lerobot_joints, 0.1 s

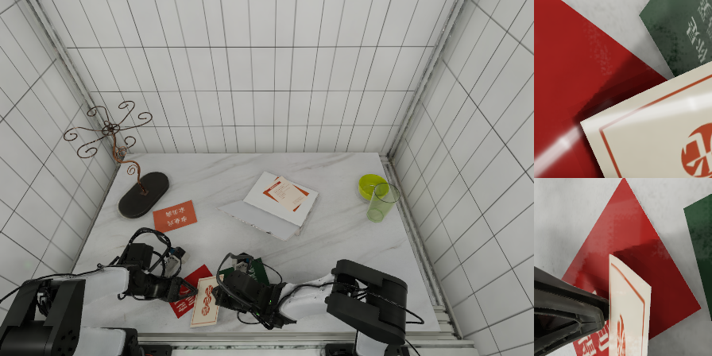R joints 70 98 39 23 4 76, 160 93 46, 34 72 -60, 0 -64 -77, 10. L joints 0 80 20 -22 52 13, 172 169 16, 8 -79 -61, -34 -60 73, 8. Camera -116 -53 876, 65 0 -76, 0 -100 0
{"right_j1.pos": 69.8, "right_j2.pos": 98.5, "right_j3.pos": 38.9, "right_j4.pos": 22.5, "right_j5.pos": 4.1, "right_j6.pos": 76.5, "right_grip.pos": 11, "left_j1.pos": -0.3, "left_j2.pos": 79.7, "left_j3.pos": 19.9, "left_j4.pos": -21.8, "left_j5.pos": 51.8, "left_j6.pos": 13.0, "left_grip.pos": 9}

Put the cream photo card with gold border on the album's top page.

{"right_j1.pos": 69.2, "right_j2.pos": 97.2, "right_j3.pos": 38.5, "right_j4.pos": 26.9, "right_j5.pos": 2.1, "right_j6.pos": 76.6, "right_grip.pos": 4, "left_j1.pos": -0.5, "left_j2.pos": 81.0, "left_j3.pos": 18.8, "left_j4.pos": -21.3, "left_j5.pos": 49.0, "left_j6.pos": 14.1, "left_grip.pos": 10}
